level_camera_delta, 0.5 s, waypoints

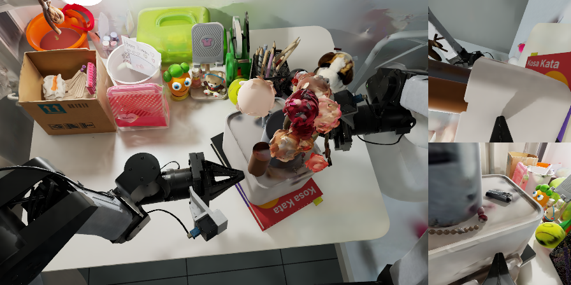R 183 606 303, -96 29 1, -1 -6 100, 0. L 51 609 200, 98 6 18, -1 96 -30, 0. Camera 728, 1 91 40, 100 -1 0

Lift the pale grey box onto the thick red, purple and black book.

R537483513513509493514 L465485497504495499514
